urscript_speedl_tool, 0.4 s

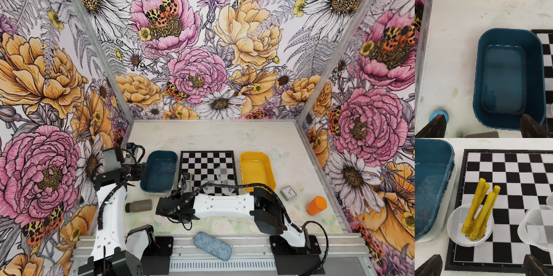R -80 764 324, -3 66 75, 100 0 5, 83. L -301 680 390, -3 78 63, 100 2 2, 74. Camera 879, 0 77 64, 100 -1 0

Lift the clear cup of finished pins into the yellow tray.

speedl(in_tool([-0.026, -0.018, 0.031, 0.00, 0.00, 0.01]), a=5) # right
rq_move(23) # right
speedl(in_tool([0.000, 0.000, 0.002, -0.01, 0.00, 0.00]), a=5) # left
rq_move(50) # left
